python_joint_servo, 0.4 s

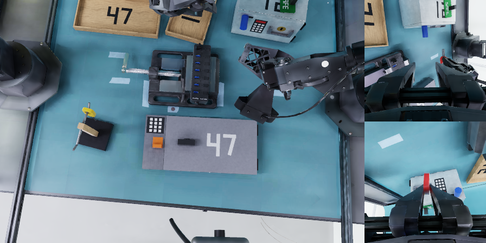R joints 10 -1 31 -30 75 -49, 47 -180 131, 50 -10 -86, 32 94 7, 7. L joints 16 1 14 -6 31 -63, 122 -14 215, 14 -66 -74, -17 -75 64, 35. Camera -250 14 790, 20 1 -98, 8 -100 1
right.servo_j([0.183, -0.021, 0.536, -0.520, 1.313, -0.847])
right.gripper.move(0.007)
left.servo_j([0.276, 0.024, 0.250, -0.106, 0.533, -1.108])
left.gripper.move(0.035)

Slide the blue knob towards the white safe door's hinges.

right.servo_j([0.176, -0.058, 0.727, -0.676, 1.232, -0.901])
right.gripper.move(0.000)
left.servo_j([0.297, 0.188, 0.119, -0.098, 0.532, -1.196])
left.gripper.move(0.034)
